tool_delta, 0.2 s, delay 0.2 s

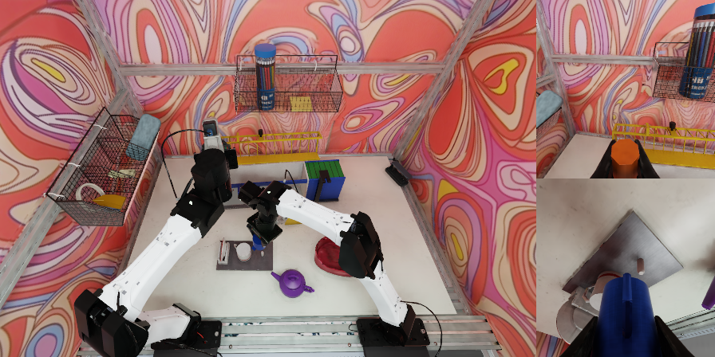R -28 780 379, -19 98 -8, 68 8 -73, 46. L -144 454 514, -18 -1 98, 98 0 18, 17. Camera 891, 0 77 64, 100 0 0

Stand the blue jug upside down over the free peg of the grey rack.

R500513514491501500495 L500500500500500500483
